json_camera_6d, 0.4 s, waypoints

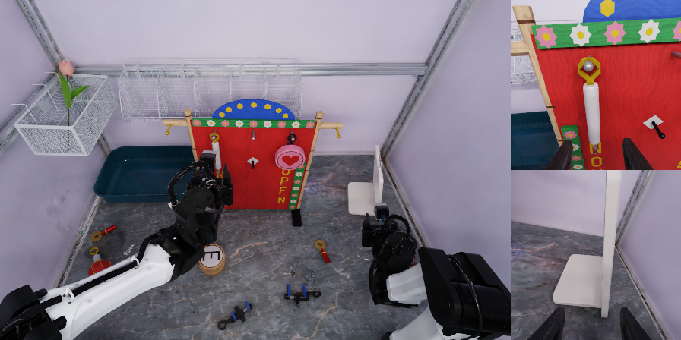R 373 144 825, 19 -61 77, 96 -5 -28, 46. L -100 -5 674, 3 -73 68, 100 7 2, 44. Camera 817, 2 -67 -75
{"right": {"position": [0.373, 0.144, 0.825], "rotation": [-0.214, -0.790, -0.575, 0.958, -0.054, -0.282], "gripper": 0.046}, "left": {"position": [-0.100, -0.005, 0.674], "rotation": [0.061, -0.680, -0.731, 0.998, 0.066, 0.023], "gripper": 0.044}}

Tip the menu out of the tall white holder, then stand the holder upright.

{"right": {"position": [0.382, 0.126, 0.825], "rotation": [-0.216, -0.759, -0.615, 0.950, -0.019, -0.310], "gripper": 0.045}, "left": {"position": [-0.106, -0.012, 0.670], "rotation": [0.025, -0.665, -0.746, 1.000, 0.029, 0.007], "gripper": 0.044}}
